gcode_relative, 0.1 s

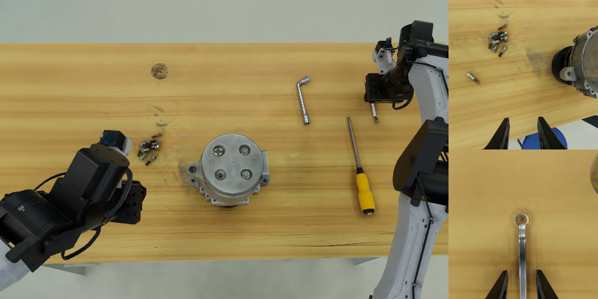R 542 -441 19, 26 2 -97, -2 -100 -2, 31. L 262 122 162, 45 -23 -87, -18 -97 16, 32. Camera 59 -40 795, 41 -1 -91, -3 -100 0

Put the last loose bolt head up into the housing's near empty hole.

T1 G91 G1 X-1.2 Y0.1 Z19.8 A-0.3 B-1.5 C0.0 S31.7
T2 G91 G1 X7.6 Y8.2 Z-17.2 A1.1 B4.3 C6.8 S32.0
